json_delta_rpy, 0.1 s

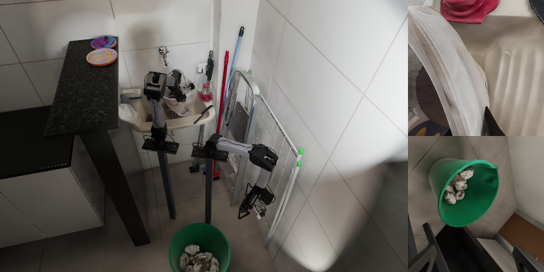R -193 -380 -279, -54 38 -75, -77 13 62, 92. L 376 105 65, 44 -21 -87, -76 -61 -24, 19. Camera -987 -316 1199, 68 14 -72, 20 -98 0

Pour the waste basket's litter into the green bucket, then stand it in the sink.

{"left": {"position": {"x": -0.2, "y": 0.0, "z": -0.9}, "rotation": {"roll": 0.2, "pitch": -0.1, "yaw": -0.2}, "grip": 0.00}}
